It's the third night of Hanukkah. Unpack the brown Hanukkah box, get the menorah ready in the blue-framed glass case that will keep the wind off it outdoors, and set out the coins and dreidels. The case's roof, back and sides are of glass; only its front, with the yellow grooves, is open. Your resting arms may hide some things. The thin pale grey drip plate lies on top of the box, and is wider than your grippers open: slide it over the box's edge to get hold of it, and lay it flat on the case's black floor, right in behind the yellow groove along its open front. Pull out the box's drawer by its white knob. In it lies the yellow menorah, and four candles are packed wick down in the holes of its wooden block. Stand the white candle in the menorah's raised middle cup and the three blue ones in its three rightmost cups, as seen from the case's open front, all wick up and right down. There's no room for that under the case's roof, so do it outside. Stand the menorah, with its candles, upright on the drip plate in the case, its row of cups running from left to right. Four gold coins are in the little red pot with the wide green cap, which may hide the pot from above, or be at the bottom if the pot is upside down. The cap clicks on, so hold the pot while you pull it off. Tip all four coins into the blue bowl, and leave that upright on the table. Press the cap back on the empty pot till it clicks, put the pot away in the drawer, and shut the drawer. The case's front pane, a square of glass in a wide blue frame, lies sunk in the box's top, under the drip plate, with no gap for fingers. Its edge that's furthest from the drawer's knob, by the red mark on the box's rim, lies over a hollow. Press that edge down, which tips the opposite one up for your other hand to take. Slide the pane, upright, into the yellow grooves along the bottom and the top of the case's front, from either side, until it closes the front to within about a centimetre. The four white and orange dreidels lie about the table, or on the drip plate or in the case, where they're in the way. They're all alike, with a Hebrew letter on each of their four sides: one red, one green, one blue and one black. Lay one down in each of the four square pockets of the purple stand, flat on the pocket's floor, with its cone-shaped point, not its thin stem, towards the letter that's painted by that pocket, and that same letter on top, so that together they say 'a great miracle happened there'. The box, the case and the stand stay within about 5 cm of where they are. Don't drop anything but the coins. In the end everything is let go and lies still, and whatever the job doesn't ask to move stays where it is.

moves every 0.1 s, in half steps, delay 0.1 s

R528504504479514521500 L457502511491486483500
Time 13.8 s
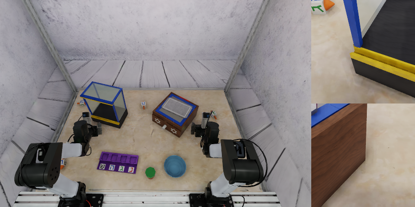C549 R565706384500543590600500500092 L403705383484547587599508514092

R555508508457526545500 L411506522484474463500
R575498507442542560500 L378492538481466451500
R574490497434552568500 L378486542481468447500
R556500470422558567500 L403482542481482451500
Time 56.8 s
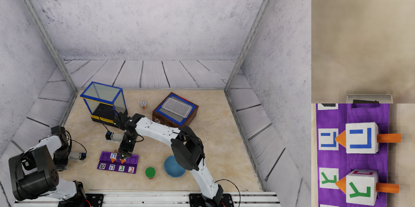C549 R457704337463591484511522597082 L373720329462592493518500402071

L500500500500500500495
L500500500500500500495
L500500500500500500495
L500500500500500500505
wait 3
L500470500
L500438500
L505426512511490489500
L510422525523480478500
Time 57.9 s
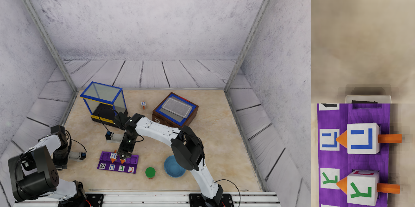C549 R457703337463591484511522597082 L373715330463593494518500402071

L523448539537464457500
L539472548548452439500
L548486559559444428500
L553488573565442422500
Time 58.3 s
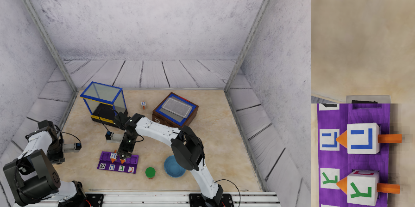C549 R457703337463591484511522597082 L375710335485598508540514409071

L554486585571440419500
L550482595575440419500
L550480597577438419500
L548476597577440419500
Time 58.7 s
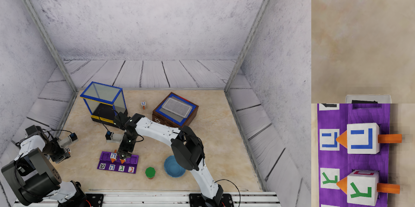C549 R457703337463591484511522597082 L381710343513591538571518432071

L543470599577440421500
L533460600577442425500
L516470585565456448500
L499478570550472467500
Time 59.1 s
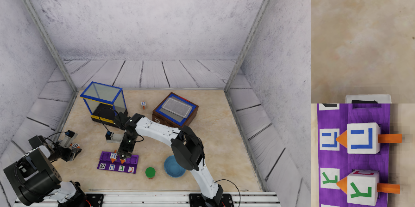C549 R457704337463591484511522597082 L389714351527570566592501461071

L488490557537486486500
L487502543528494494500
L490504531522498499500
L492502527518500501500
